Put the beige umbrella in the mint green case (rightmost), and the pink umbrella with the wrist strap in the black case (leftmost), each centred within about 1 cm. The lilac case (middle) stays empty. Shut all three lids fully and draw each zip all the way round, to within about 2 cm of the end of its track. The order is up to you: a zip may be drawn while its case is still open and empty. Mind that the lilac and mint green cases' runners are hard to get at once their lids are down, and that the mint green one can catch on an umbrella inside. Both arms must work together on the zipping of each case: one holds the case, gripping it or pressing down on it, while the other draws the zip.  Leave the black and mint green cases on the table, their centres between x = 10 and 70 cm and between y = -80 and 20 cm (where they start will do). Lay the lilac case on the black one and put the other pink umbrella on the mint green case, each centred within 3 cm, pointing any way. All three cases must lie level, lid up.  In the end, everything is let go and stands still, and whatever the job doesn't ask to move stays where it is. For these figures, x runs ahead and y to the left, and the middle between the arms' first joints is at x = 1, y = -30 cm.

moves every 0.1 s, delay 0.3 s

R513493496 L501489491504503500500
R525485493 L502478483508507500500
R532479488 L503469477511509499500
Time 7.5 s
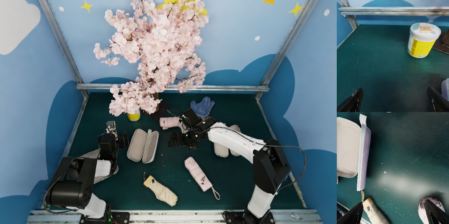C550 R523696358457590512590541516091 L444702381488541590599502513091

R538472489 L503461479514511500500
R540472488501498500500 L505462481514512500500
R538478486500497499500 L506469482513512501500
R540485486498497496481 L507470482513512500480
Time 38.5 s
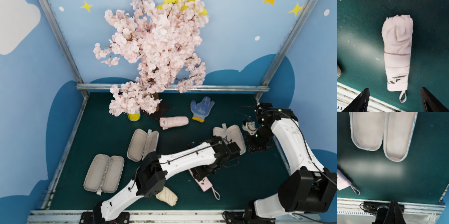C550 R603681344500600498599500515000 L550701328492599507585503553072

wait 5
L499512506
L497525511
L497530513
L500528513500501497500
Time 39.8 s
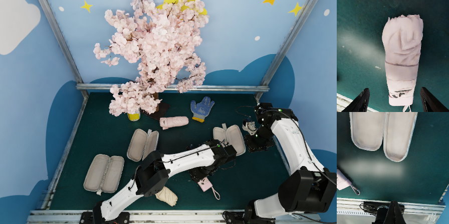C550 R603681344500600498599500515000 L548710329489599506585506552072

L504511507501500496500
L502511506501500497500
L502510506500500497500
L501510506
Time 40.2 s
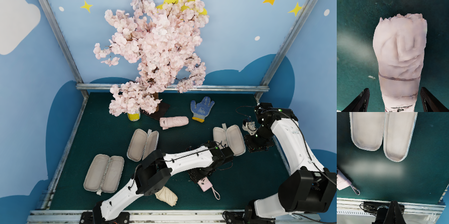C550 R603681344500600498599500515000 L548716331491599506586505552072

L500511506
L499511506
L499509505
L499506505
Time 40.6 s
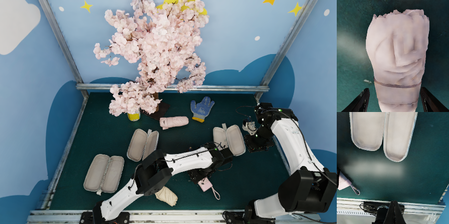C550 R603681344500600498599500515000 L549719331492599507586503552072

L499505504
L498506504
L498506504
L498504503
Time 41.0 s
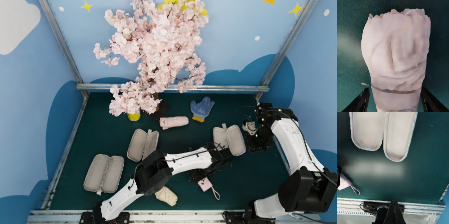C550 R603681344500600498599500515000 L549720331493599507586502552072

L500502502
hold
hold
hold
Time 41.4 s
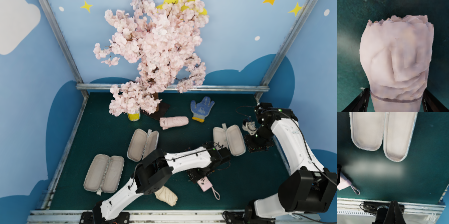C550 R603681344500600498599500515000 L548721332493600506585503552072

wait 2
L499499499500500500494
L500499500501500500494
L500499500501500500488
L501498500501500500488
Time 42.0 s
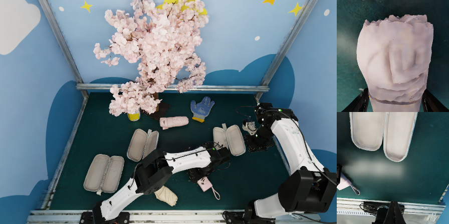C550 R603681344500600498599500515000 L548721332494600506586502552070

L500498500501500500488
L500498500501500500488
L499498500500500500488
L499498499500500501488
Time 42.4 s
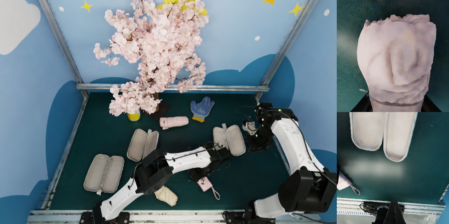C550 R603681344500600498599500515000 L548722332494600506586502552056

L499498499500500501488
L499498499500500501488
L499498500500500501494
L499498500500500501494
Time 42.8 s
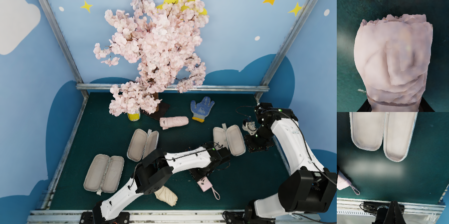C550 R603681344500600498599500515000 L549722332494600506586502552046

L499498500500500501494
L499499500500500500504
hold
hold
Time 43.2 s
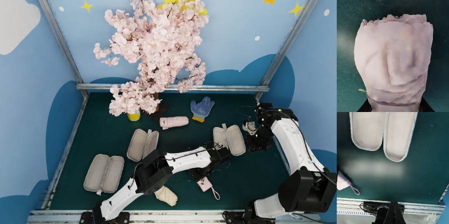C550 R603681344500600498599500515000 L548721332494600506586502552045

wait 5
L501484500
L501469500
L502455500
L502457501
L496455500
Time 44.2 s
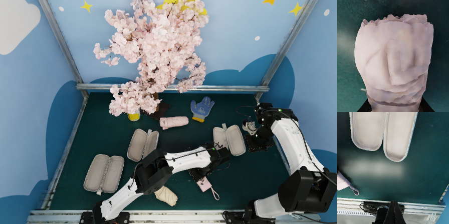C550 R603681344500600498599500515000 L548720332492600506586504552045

L488455498
L487455498
L475460499500503501500
L462469500500506500500
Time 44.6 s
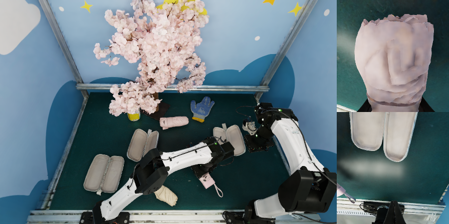C550 R603681344500600498599500515000 L549710333494600507586501552045

L456478501500507501500
L457486506501507499500
L463493509502508497500
L462498508502509497500
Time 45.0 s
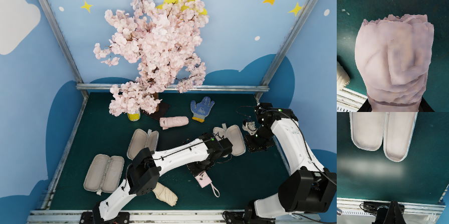C550 R603681344500600498599500515000 L541700331492600506587504549045

L475497509502508497500
L476496510502508496500
L473496509502509496500
L462498507502509497500
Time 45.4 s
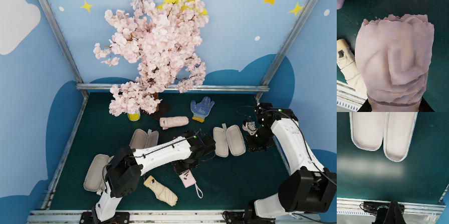C550 R603681344500600498599500515000 L525698331491599505590506544045

L472496507502507497500
R490501498502497502500 L474496508502508496500
R479501495505493503500 L472498508502509497500
R471501492508490504500 L462501506501510498500
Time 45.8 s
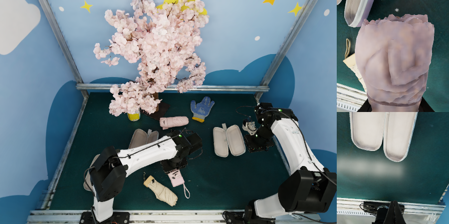C550 R603681344500600498599500515000 L514698331492600505593505538045

R474500494507491504500 L471499506501508498500
R473500497508491505500 L473498506501509497500
R471502498508491506500 L472499506501510497500
R466504496509489507500 L463501505500510498500
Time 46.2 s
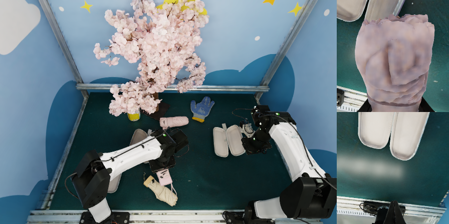C550 R598681341499600502598500522000 L502697332493600506595504532045

R472502497508492506500 L472499505500508498500
R472501498508492506500 L474499505501509497500
R470501499509491506500 L472500504500511497500
R465502497509489507500 L463501503500511498500
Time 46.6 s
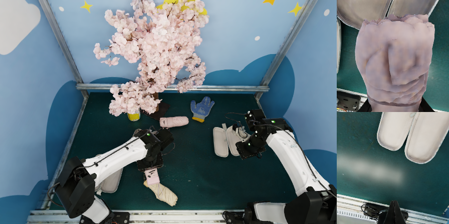C550 R591682339495600509595502532000 L490697333494600507596504526045

R472501498508492506500 L473500504500509498500
R471500499508492507500 L473500503500511498500
R469501499509492507500 L471501503499512498500
R463502496510490508500 L462502503499511498500
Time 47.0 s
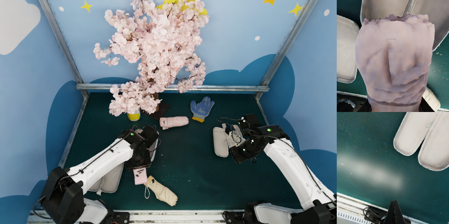C550 R583682336490598515590502543000 L479696333495600508598503520045

R470500498508492507500 L473500503500510497500
R469499499508493507500 L473500502500512497500
R466500500509492507500 L471501502499513497500
R460502496510490507500 L463502503499512498500
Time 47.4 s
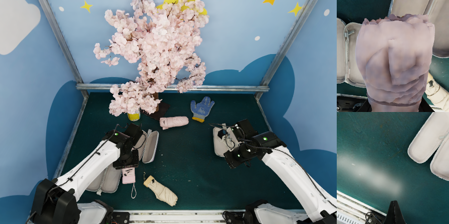C550 R574683334484596521585502552000 L467696334496600508599503515045

R469500499509493506500 L473501502500512498500
R469499502510494506500 L474501502500513498500
R467499502510493506500 L471501503500514497500
R462501498511491507500 L463501504500513497500
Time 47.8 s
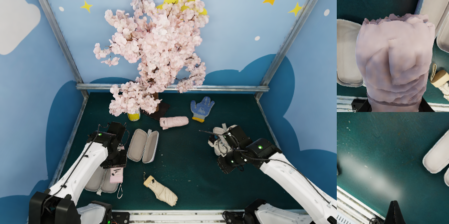C550 R565684331477594525578503562000 L455696334496600508600503509045

R469499501510494507500 L473501504501512497500
R467498501510495509500 L474503505501514497500
R461498501511495512500 L472504506501515497500
R458499498510494513500 L468505507501514497500
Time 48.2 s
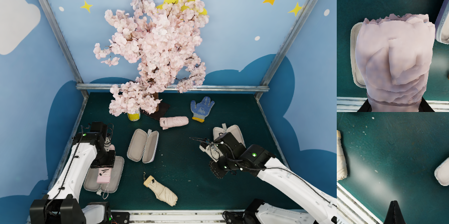C550 R556685328471591528571501570000 L443696333496600507600503503045

R454498498510494514500 L475513509501512497500
R451496499511495516500 L484520511503511497500
R452495499511495516500 L489522513504509497500
R451498499510496515500 L494528512504506497500
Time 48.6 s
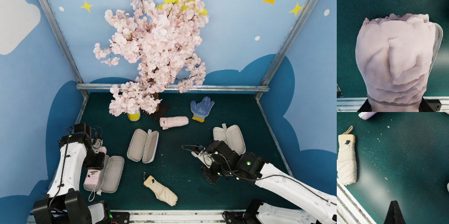C550 R546687325462587531565501576000 L432697331497600504600503495045

R448497499510496516500 L497530514505504497500
R445497497510495516500 L500533515505503497500
R459494500508497514500 L500523515505501497500
R458492501508498515500 L499512516506501497500
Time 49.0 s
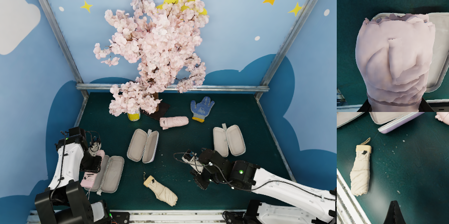C550 R534689322451580533558502581000 L429704331498600503599502488045

R455491499508497516500 L499504516507500497500
R447496494509495516500 L500502513505500497500
R460495496507496513500 L501502510504500497500
R459492497508497515500 L502503509503501497500
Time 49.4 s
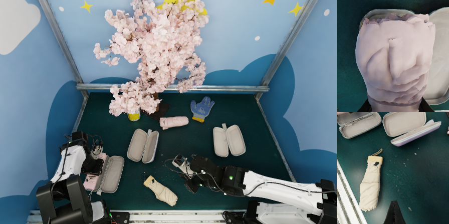C550 R523690320442573535553502585000 L428711331498600503599502487045

R456489496508496517500 L502502508503500497500
R451493493508494516500 L501502505502500498500
R460494494507496514500 L501501503
R464490496507496514500
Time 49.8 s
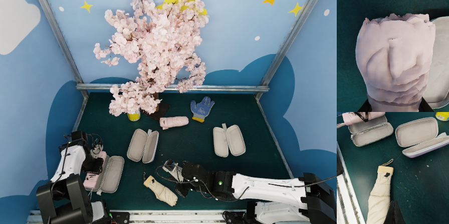C550 R512692317434567535548501588000 L428711333499600506599501487045

R467487497507497514500
R469489496507496512500
R473490496506497511500
R475488497506497511500
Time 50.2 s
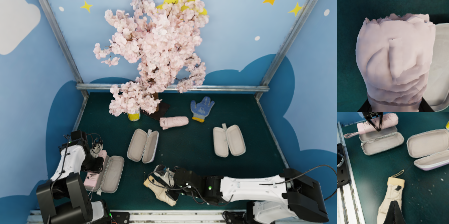C550 R502694315427560534543502590000 L428711334501600508599500487045

R478486498505498510500
R479487498505498509500
R480487497504498509500
R479487497504498509500
